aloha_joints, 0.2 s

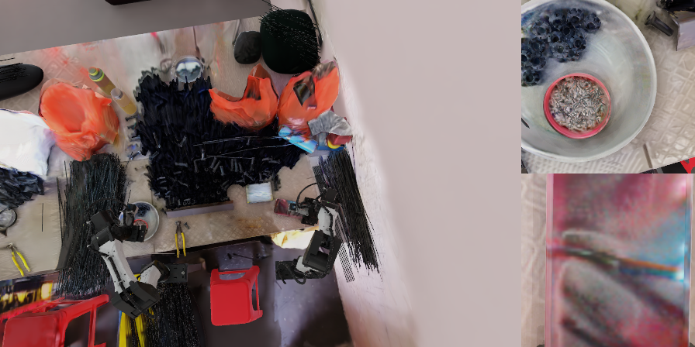R joints -23 97 48 -42 -24 -102, 263 -339 22, 15 38 -91, 98 -20 7, 74. L joints 35 67 53 -66 10 45, 191 400 137, 24 -5 -97, -19 -98 0, 93. Camera 74 -131 1419, 26 -1 -96, -3 -100 0
[0.613, 1.176, 0.924, -1.146, 0.183, 0.790, 0.99, -0.398, 1.692, 0.839, -0.727, -0.419, -1.775, 0.79]

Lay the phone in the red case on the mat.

[0.613, 1.176, 0.924, -1.146, 0.183, 0.790, 1.00, -0.402, 1.686, 0.799, -0.783, -0.440, -1.775, 0.35]
